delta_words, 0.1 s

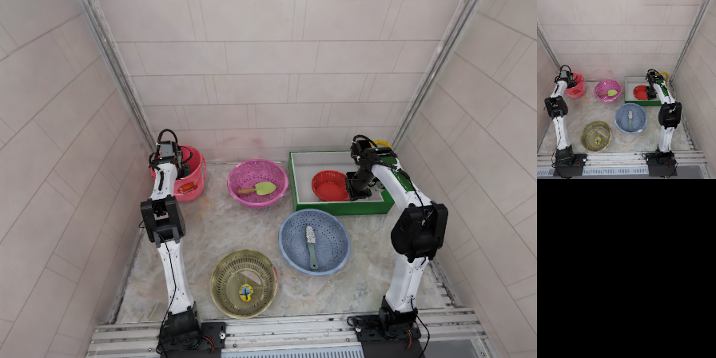R 321 748 556, -4 99 14, -9 -15 98, 36. L -385 825 717, -13 84 52, -99 -7 -14, 48. Camera 909, 0 76 65, 100 -1 0

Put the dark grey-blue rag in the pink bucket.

R tipaway 0 close 1 L right 13 up 89 near 34 tipaway 2 open 1
